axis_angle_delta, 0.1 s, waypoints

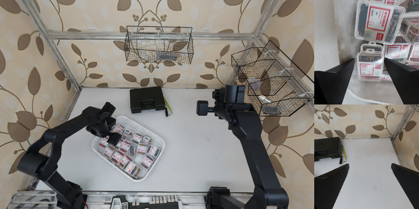R 356 -313 283, 77 -2 -64, -3 -100 0, 86. L 296 233 58, 3 10 -99, -43 -90 -10, 59. Camera -57 -56 791, 64 1 -77, 1 -100 0

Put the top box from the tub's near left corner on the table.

right position: 0.0 0.0 0.0; rotation: -0.01 -0.79 0.61 0.1
left position: 0.0 0.0 -0.7; rotation: 0.36 0.83 -0.43 0.6; gripper: 5.9
